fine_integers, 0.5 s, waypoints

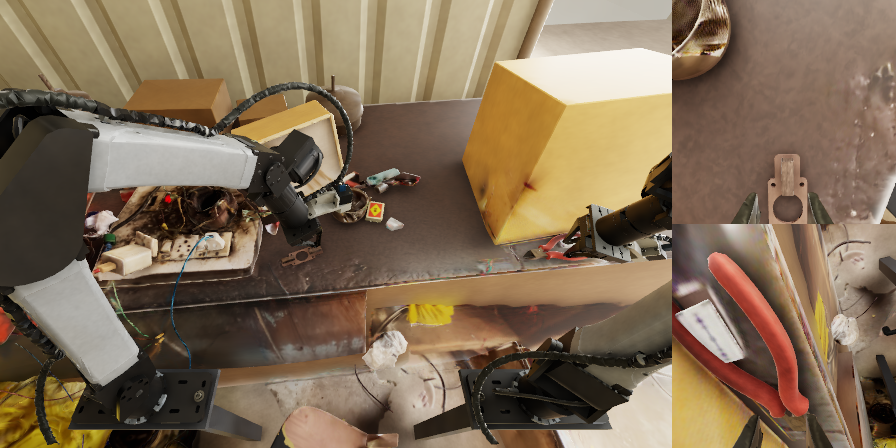R 267 -480 43, 25 12 -96, -94 27 -21, 28. L 288 54 51, 12 -31 -94, -92 -38 1, 30. Camera -79 4 557, 62 0 -78, 0 -100 0
26708,-47959,4319,-17413,22754,-825,2802,28836,5430,5060,24273,-16236,4114,3012

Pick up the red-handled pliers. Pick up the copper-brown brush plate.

26640,-48360,2348,-17403,22695,-1097,2668,28625,5176,2587,24384,-16114,4089,2966
